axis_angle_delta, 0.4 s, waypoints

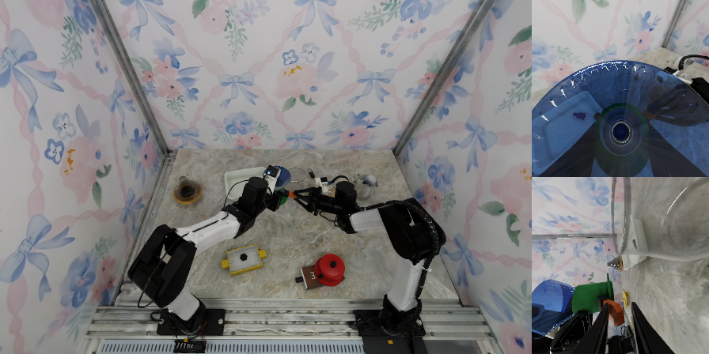R 404 -41 114, 43 88 -19, -9 -17 -98, 30. L 396 47 176, 79 -45 -42, -50 -86 -1, 58. Camera -120 83 879, 63 0 -78, 0 -100 1

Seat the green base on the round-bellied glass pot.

right position: -0.1 0.2 0.5; rotation: -0.65 0.22 0.73 1.1; gripper: 3.0
left position: 0.0 -0.1 0.3; rotation: -0.92 -0.34 -0.19 1.3; gripper: 1.8
